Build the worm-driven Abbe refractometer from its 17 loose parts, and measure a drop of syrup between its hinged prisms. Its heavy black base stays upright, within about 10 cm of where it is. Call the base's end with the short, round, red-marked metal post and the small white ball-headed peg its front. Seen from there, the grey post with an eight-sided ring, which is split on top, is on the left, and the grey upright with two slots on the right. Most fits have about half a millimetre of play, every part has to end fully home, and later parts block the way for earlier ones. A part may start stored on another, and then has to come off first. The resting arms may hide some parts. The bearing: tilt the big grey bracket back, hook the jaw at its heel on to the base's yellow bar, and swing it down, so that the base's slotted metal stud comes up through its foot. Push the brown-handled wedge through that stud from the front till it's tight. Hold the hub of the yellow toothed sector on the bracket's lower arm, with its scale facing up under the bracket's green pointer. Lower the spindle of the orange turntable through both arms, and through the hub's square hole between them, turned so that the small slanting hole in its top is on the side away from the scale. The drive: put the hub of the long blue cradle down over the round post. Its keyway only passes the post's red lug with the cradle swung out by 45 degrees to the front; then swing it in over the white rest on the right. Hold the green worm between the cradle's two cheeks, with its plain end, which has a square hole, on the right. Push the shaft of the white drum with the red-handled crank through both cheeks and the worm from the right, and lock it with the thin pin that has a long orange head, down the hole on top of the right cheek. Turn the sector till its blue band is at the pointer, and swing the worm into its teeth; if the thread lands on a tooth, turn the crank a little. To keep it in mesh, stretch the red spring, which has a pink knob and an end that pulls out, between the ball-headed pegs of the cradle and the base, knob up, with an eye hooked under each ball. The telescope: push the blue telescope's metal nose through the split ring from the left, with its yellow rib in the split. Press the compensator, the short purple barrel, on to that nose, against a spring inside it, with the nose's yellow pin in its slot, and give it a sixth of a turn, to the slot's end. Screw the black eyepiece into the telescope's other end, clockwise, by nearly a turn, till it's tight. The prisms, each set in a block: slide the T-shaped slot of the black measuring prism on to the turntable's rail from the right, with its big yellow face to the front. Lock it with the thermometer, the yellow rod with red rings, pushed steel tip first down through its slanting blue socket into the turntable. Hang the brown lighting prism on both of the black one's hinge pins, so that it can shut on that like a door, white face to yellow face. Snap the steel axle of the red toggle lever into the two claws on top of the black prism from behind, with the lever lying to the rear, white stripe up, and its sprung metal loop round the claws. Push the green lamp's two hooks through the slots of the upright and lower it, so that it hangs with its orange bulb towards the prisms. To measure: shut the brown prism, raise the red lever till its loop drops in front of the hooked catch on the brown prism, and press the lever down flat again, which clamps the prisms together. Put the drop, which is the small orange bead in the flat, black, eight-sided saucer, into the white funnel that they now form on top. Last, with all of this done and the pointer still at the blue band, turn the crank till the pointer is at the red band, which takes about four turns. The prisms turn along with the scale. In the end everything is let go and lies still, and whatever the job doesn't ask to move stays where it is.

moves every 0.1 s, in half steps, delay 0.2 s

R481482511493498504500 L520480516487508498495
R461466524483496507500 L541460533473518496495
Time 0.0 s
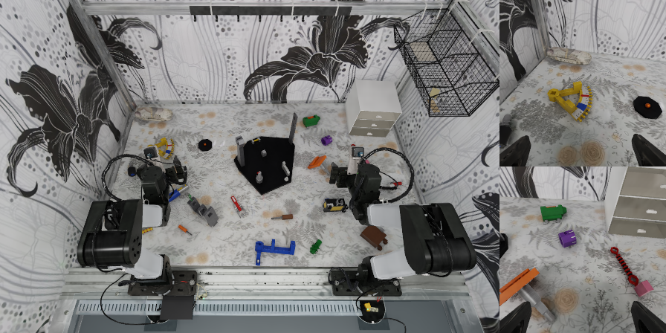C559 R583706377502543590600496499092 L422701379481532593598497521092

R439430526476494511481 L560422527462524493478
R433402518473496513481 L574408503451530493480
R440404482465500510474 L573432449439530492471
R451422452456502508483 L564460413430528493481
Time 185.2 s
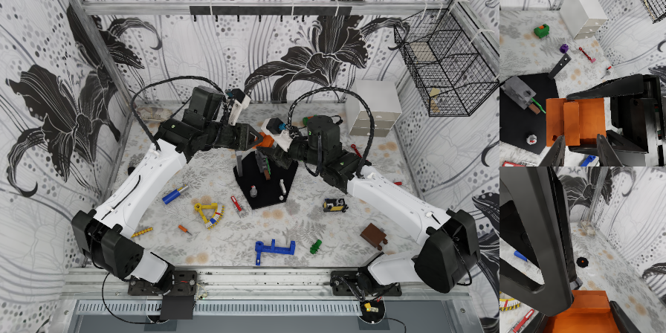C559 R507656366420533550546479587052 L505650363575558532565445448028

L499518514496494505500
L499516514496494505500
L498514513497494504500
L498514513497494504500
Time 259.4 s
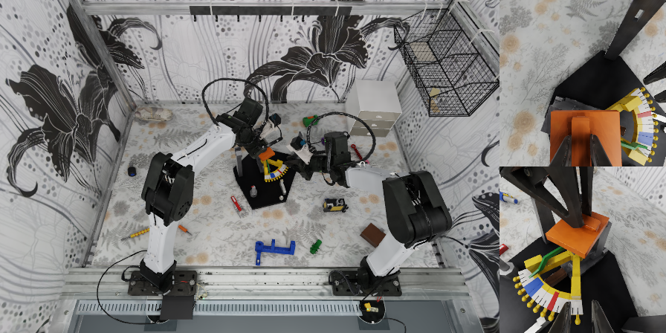C559 R531702377424551540545498589021 L510697387542586529555501416015

R503498489 L500506500
R503498489 L500506500
R503498489 L500506500
R503498489 L500506500
R503498489 L500506500
R503498489 L499506498
R501500490 L500506500
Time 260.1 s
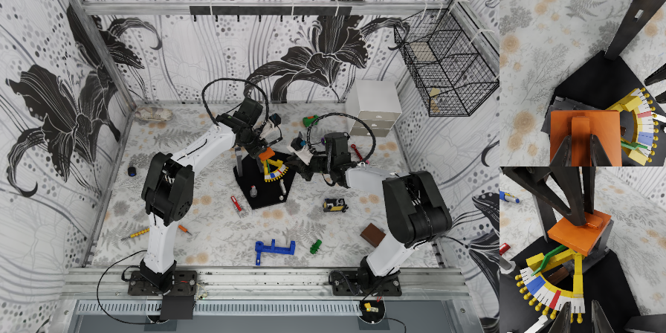C559 R531702376423551539545499590021 L510697387542586529555501416015

R501502493 L500506500
R502502495 L500506500
R501502497 L500506500
R501502497 L500506500
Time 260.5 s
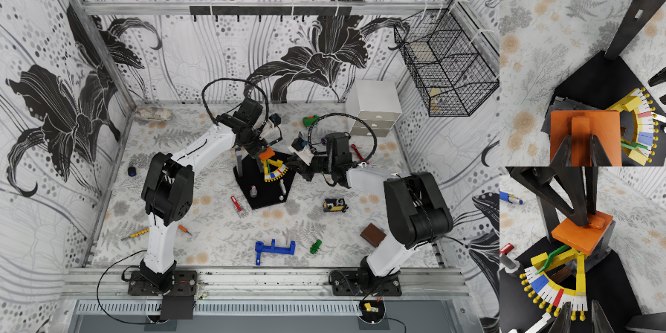C559 R531702375422550538544500590021 L510697387543586529555501416015

L500506500
L499506498
L500506500
L498502501500504500490
L496500502498508501490
L498500501498516501490
L499500503498520501490
L499500503498516501490
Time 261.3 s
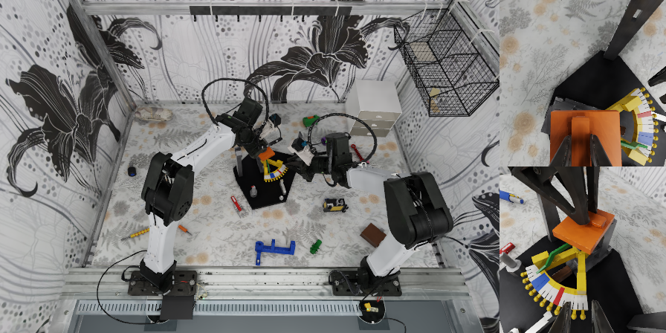C559 R531702375422551537544500590021 L510697387544585528552501415015

L498500501498510501490
hold
hold
hold
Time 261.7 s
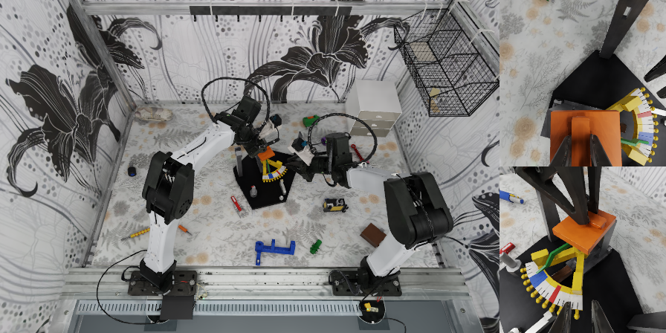C559 R531702375422551537544500590021 L510697388545585526547502412015

hold
hold
hold
hold
